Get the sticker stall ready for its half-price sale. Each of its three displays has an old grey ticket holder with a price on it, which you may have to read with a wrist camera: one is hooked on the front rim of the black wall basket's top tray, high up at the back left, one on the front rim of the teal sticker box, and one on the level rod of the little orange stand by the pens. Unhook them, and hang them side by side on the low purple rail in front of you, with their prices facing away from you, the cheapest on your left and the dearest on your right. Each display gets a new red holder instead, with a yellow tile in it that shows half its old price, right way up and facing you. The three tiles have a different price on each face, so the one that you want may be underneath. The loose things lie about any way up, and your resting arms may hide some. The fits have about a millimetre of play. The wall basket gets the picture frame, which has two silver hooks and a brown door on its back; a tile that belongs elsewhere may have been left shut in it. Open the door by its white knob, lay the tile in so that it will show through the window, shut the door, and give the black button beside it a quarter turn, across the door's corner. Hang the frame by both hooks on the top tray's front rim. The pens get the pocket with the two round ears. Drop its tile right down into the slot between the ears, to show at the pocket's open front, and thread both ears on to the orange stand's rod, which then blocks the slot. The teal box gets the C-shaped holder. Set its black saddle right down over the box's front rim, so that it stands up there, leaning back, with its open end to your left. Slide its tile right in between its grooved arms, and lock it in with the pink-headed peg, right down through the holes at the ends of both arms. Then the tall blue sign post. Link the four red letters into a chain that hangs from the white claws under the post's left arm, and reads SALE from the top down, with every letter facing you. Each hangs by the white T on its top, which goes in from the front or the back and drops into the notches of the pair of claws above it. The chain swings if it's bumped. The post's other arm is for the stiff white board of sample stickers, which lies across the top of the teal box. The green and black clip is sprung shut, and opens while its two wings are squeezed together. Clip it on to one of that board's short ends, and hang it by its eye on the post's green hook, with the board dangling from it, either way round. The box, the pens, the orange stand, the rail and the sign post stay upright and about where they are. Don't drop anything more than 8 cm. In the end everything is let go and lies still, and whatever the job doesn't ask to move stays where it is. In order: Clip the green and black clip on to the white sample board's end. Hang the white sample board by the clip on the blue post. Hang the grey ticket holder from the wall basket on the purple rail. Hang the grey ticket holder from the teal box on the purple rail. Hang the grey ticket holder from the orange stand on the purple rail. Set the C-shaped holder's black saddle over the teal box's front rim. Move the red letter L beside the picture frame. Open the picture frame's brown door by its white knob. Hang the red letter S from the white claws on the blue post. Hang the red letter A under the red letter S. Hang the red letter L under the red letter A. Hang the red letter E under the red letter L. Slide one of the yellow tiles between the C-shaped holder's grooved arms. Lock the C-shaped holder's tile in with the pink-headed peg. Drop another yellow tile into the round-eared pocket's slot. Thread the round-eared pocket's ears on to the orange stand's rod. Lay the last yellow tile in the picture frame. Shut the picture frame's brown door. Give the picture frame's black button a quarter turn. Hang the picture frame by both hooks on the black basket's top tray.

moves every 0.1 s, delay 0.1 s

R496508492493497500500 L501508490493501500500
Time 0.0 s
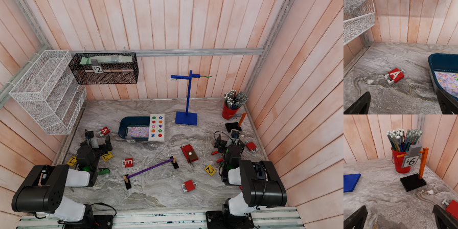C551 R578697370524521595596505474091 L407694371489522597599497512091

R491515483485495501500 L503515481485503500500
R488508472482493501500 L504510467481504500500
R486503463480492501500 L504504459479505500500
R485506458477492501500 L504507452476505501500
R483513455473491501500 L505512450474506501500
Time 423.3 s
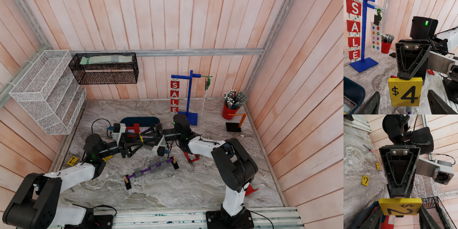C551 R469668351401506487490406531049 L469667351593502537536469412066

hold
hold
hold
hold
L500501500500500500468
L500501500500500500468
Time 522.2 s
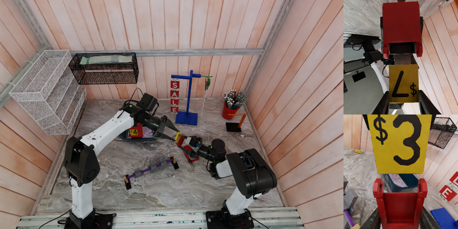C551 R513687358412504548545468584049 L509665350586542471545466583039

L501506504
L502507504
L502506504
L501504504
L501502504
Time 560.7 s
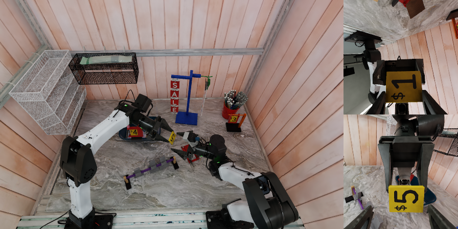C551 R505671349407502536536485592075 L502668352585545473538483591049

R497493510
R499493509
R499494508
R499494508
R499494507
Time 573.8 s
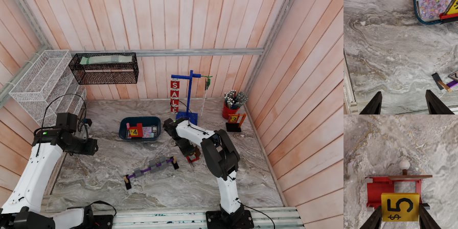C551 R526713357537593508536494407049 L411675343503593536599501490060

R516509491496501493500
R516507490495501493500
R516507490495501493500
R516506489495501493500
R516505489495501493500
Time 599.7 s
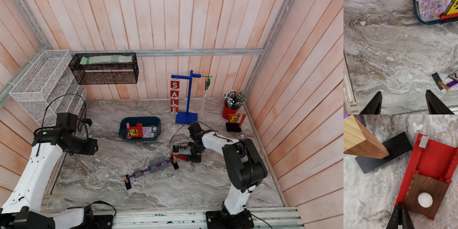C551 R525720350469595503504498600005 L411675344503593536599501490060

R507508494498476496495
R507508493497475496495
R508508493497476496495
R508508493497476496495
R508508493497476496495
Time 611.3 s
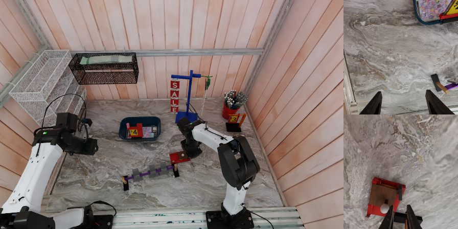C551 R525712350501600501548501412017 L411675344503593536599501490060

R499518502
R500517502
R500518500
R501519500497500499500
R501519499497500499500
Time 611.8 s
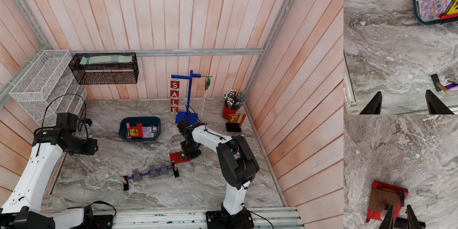C551 R525715351500600503547503412017 L411675344503593536599501490060

R501517499497500499500
R502514499497500499500
R501511499
R502511499497500499500
R501511498497500499500
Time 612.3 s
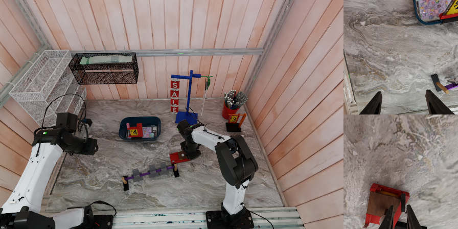C551 R525717351500600504547503412017 L411675344503593536599501490060

R502511498497500499500
R501509497497500499500
R501505498
hold
hold
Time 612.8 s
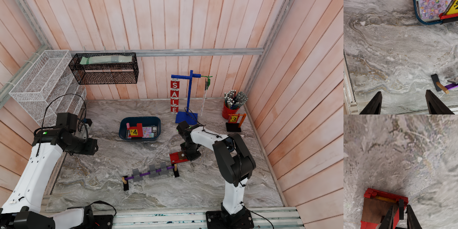C551 R525720351501600501548500412017 L411675344503593536599501490060

hold
R499500499500500500482
R499500499500500500482
R500500500500500500495
R500500500500500500495
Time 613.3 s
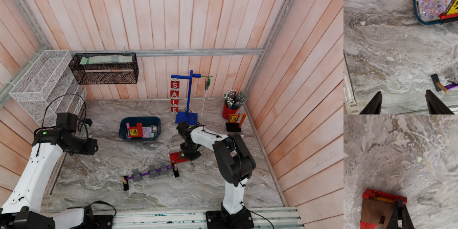C551 R525720351501600501548500412005 L411675344503593536599501490060

R500500500500500500495
R499503499500497500495
R499506499499495500495
R499507499499490500495
R500508500500486500495
R499508500499482500495
R499508500499479500495
R500508499499477499495
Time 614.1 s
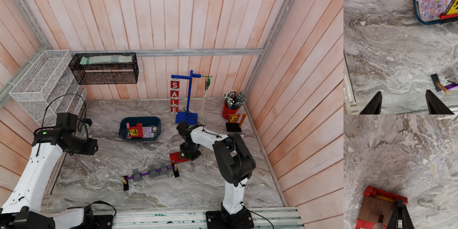C551 R525720351501600502558501419005 L411675344503593536599501490060

R499508499499477499495
R499508499499477499495
R500508500499477499495
R499508500499476499495
R499508500499476499495
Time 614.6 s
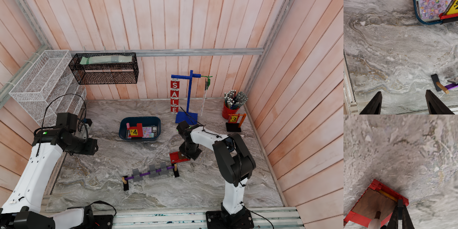C551 R525720351501600502577501436005 L411675344503593536599501490060

R499508500499476499495
R499508500499476499495
R499508499499476499495
R499508499498476499495
R499508499498476499495
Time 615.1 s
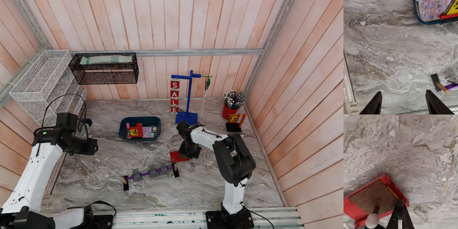C551 R525720351500600503591501459005 L411675344503593536599501490060

R498508499498476499495
R498508498498476499495
R498508498498476499495
R498508498498476499495
R498508498498476499495
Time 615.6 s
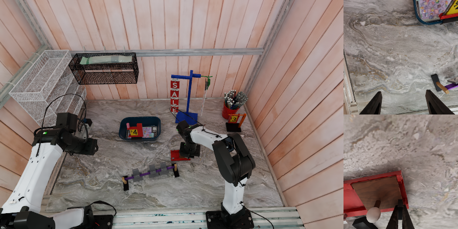C551 R525720352500600503599501484005 L411675344503593536599501490060

R498508497498476499495
R498508497498475499495
R498508497498475499495
R498508497498475499495
R499508498498478499495
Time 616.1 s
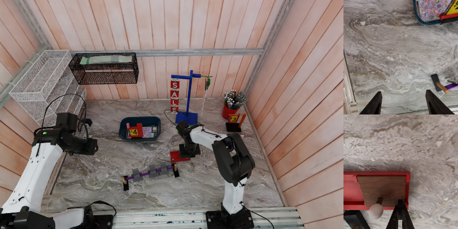C551 R525720351499600503599501511005 L411675344503593536599501490060

R499508498499480499495
R499507499499484499495
R500506499499488499495
R500503499499492499495
R500500499499494499495
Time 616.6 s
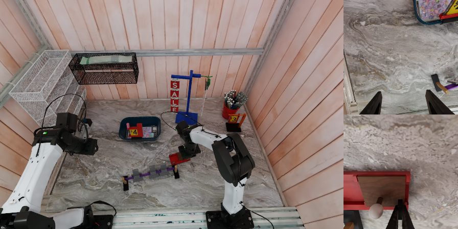C551 R525720351498600502596501529005 L411675344503593536599501490060

R500500499499496499495
R500500500499497499495
R500500501499497499495
R500500501499497499495
hold
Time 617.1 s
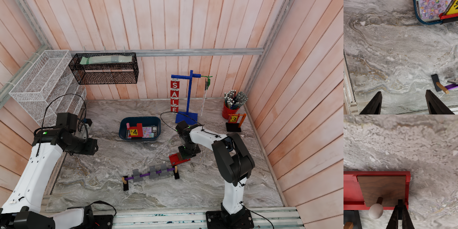C551 R525720351498600502595501531005 L411675344503593536599501490060

R500500500500498499514
R500500500500498499513
R500500500500499499511
hold
R499499501
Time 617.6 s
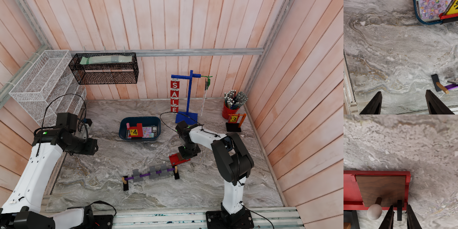C551 R525720351500600501594500533017 L411675344503593536599501490060

R499499501
R499498501
R499497501
R499494501
R499492501
R499487501
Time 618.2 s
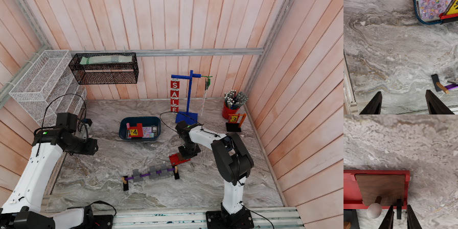C551 R525720351500600501594499533017 L411675344503593536599501490060

R499483501
R499474501
R499466501
R499471500
R500477499503500502500
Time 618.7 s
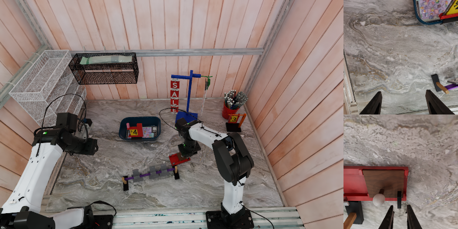C551 R525715351501600500594499533017 L411675344503593536599501490060

R501486498
R500490498
R499491499
R499491500
R499492500
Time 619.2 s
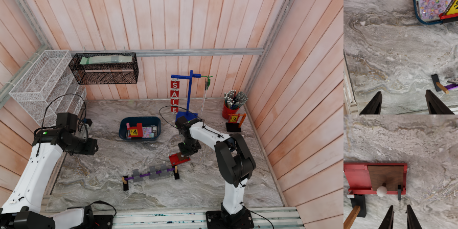C551 R525711351501600501594499534017 L411675344503593536599501490060

R500495500
hold
R501502498
R501502498
R500502499
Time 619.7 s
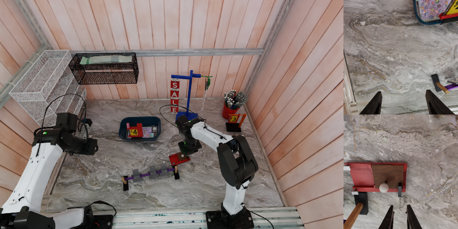C551 R525710351500600502594500534017 L411675344503593536599501490060

hold
hold
R501501499499493498540
R503501498498485497540
R501501498498478495540
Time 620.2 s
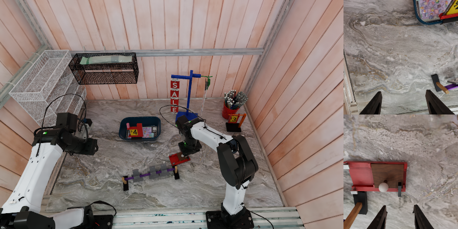C551 R525710351500600502593499536047 L411675344503593536599501490060

R499501500498474495530
R497502502498472494520
R496503505497472494505
R497505505497472493500
R498506504497472493500
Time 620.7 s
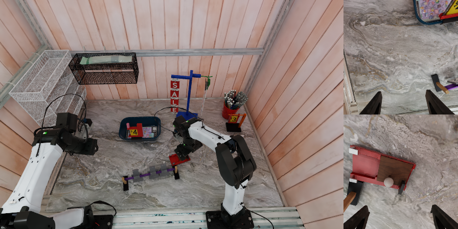C551 R524709351504600501579496562086 L411675344503593536599501490060

R498505503497471493500
R497505504497471493500
R496505505496471493500
R497505505496471493500
R497506504496471493500
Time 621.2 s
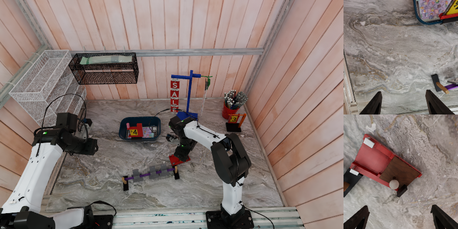C551 R522709352510599502550493586086 L411675344503593536599501490060

R498506503496471493500
R497506503496471493500
R496506504496471493500
R496505504497472493500
R497505504497472493500
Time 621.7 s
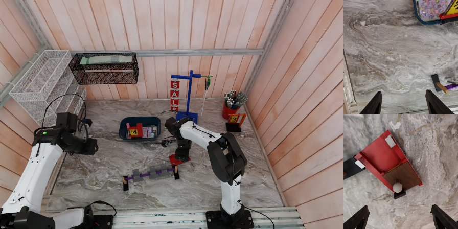C551 R521710353514599504521493597086 L411675344503593536599501490060

R497506503497472492500
R496506504496471492500
R495507505496471492500
R495506506496471493500
R496506503497476494500
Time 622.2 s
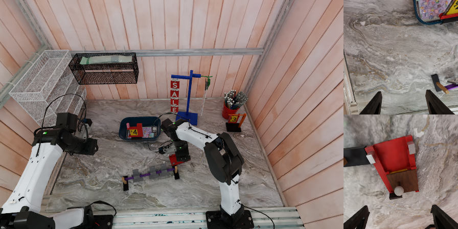C551 R519710354519598508487495599086 L411675344503593536599501490060

R496507501497481495500
R496507501498488496500
R498507501498493497500
R500507502498496497500
R500507502499498497500
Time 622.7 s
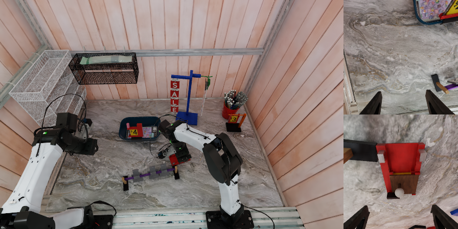C551 R518710354520597510469497595086 L411675344503593536599501490060

R500507502499499498500
R500507502
R499506502
R499503502
R499500502
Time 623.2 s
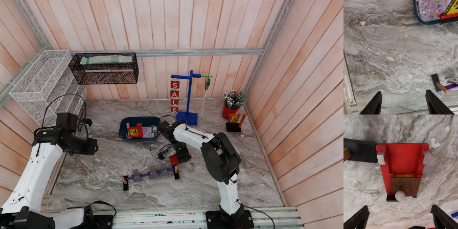C551 R518712354522597509468499595086 L411675344503593536599501490060

R499499501
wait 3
R502504501
R504509503
R506515503
R508520501
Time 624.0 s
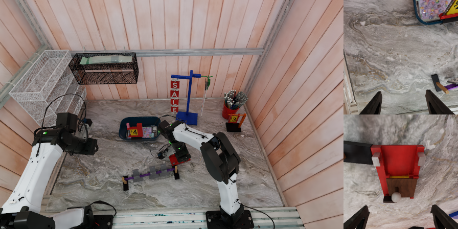C551 R517712355520597511467496594086 L411675344503593536599501490060

R509523499
R509521500
R508515501
R507513500
R508513500
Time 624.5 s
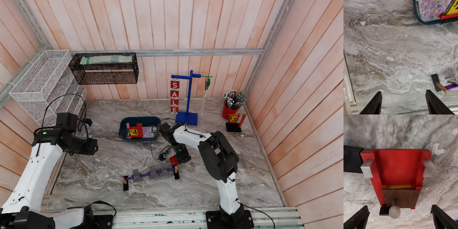C551 R518718356521597510467497594086 L411675344503593536599501490060

R509515498
R509516498498501498500
R509514498
R507510498
R507508497
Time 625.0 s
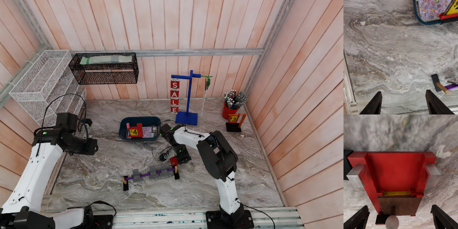C551 R518721356521597511467497594086 L411675344503593536599501490060

R507506497
R508506496
R508506496
R507505497
R504503498
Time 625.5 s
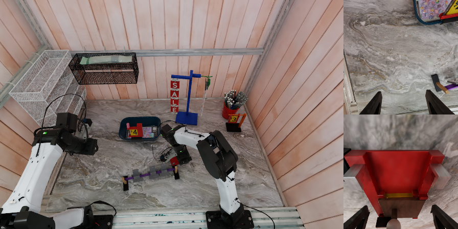C551 R519722356521597510467498594086 L411675344503593536599501490060

R502502499
hold
hold
hold
R500500500500500500468
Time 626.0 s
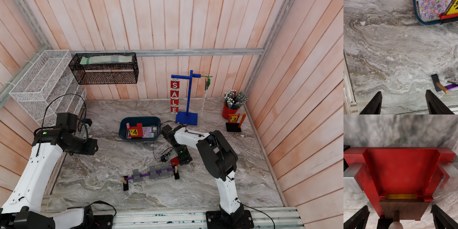C551 R520722356522597509468498595086 L411675344503593536599501490060

R500500500500500500468
R500500500500500500483
R500500500500500500495
R500500500500500500494
R500500500500500500494
R500500500500500500504
hold
R496483498
R493465497
R494466497
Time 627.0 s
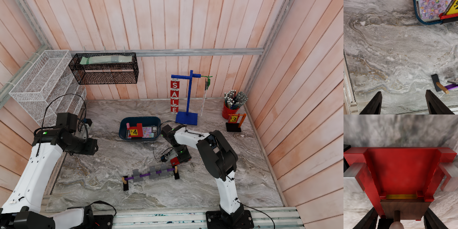C551 R520722355523597509468499595060 L411675344503593536599501490060

R495471498
R497480496
R497482497
R495482499503500502500
R495482500503500502500
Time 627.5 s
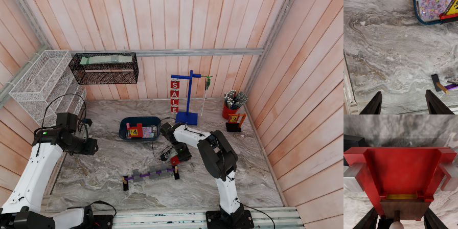C551 R520718355524597506468502595060 L411675344503593536599501490060

R495484501503500502500
R496488502503500502500
R498495502
hold
hold
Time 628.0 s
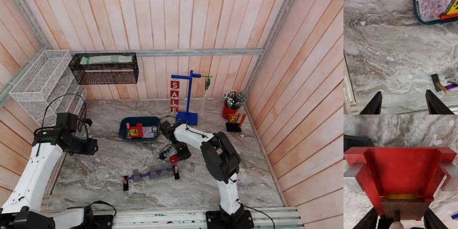C551 R519713355522597509467498595060 L411675344503593536599501490060

hold
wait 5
R491500497495499506500 L510497503504506496526
R483499493491498512500 L519494506507512492526
R474491493488499519500 L527492507511516487514
R470484492486501523500 L531491505514517484500
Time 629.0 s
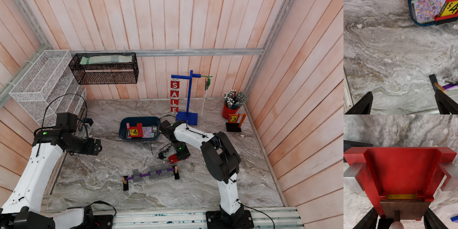C551 R515713354515599506467499594060 L414675345510592539598496483086

R467479492484502526500 L533490504516518482500
R468476491483502527500 L534487505518518481500
R467476489482502528500 L535486506519518481500
R466476487481502528500 L536486506519518480500
R466475488481502528500 L536485506519518480500
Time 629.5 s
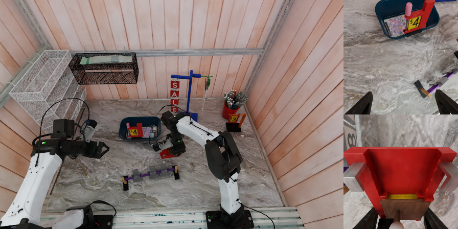C551 R505704354488599493470503595060 L424674344534581548592482466086

R465475489481502528500 L535483506519518480500
R466477490481502528500 L535482505520519480500
R466478490480502528500 L535481504520519480500
R466478491480502528500 L535481503520519480500
R465475492481502529500 L535480502521519480500
